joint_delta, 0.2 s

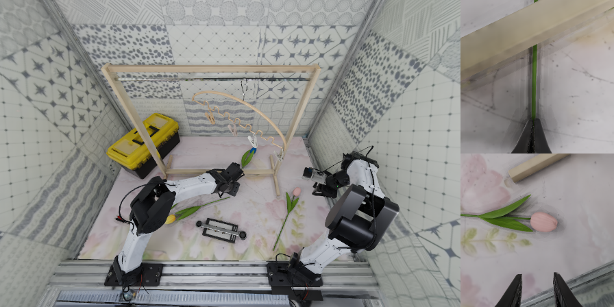R joints -33 103 83 -72 -18 -100, 299 -445 109, 14 27 -95, 90 -44 1, 34. L joints -48 127 92 -29 -10 -20, 363 -68 14, 39 -21 -90, -45 -89 1, 3. Camera -40 -58 794, 63 0 -78, 0 -100 0

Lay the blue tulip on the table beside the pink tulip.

R500500500500500500501 L502489512454501498497
